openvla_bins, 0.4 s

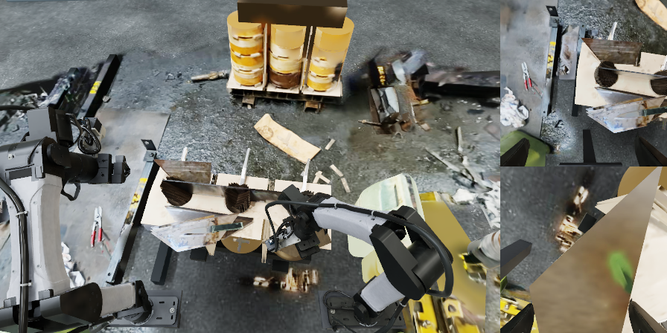R 149 237 891, -6 55 83, -38 -78 49, 83. L -352 13 695, 4 9 99, 100 -2 -4, 92. Camera 889, -3 -55 -83

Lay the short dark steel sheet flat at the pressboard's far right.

126 105 99 129 133 132 201 128 128 128 128 128 128 255
